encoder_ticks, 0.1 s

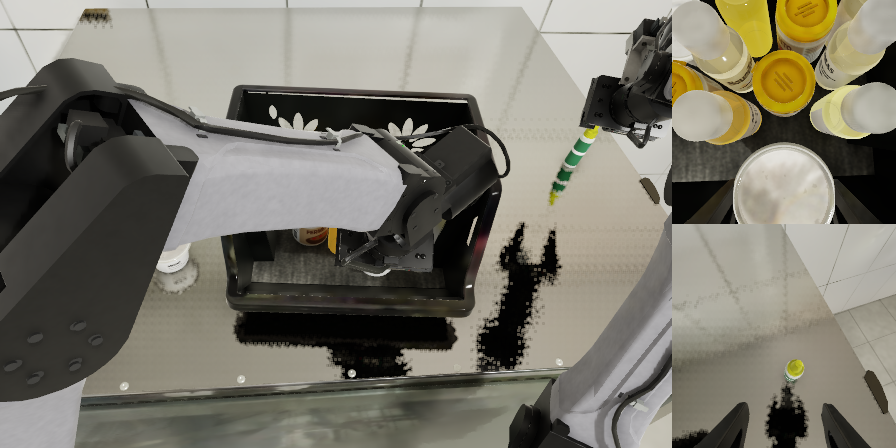R joints -33 108 80 -15 -7 -8, 452 -494 139, 67 -28 -69, -38 -92 0, 52. L joints -60 113 84 -40 -22 -46, 283 -122 74, 49 -8 -87, -17 -99 0, 64. Camera -74 3 556, 63 -12 -76, -12 -99 5
1675,3282,2960,1878,1972,1956,52,1367,3336,2999,1595,1799,1520,64

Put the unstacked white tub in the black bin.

1671,3308,2980,1915,1980,1973,53,1367,3336,2999,1595,1799,1520,23
